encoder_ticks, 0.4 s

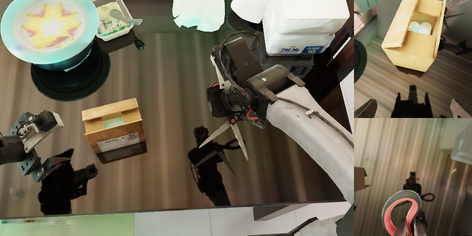R joints 27 90 74 -51 6 12, 334 -155 143, 38 9 -92, 23 -97 0, 9. L joints 7 73 41 -38 42 62, 258 233 100, 32 -63 -70, -89 -46 1, 92. Camera -4 -4 858, 38 -5 -92, -6 -100 4
2354,3074,2891,1472,2117,2188,9,2124,2874,2513,1612,2530,2750,92

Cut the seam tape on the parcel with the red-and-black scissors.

2256,3119,2872,1424,2064,2082,0,2124,2874,2513,1612,2530,2750,92
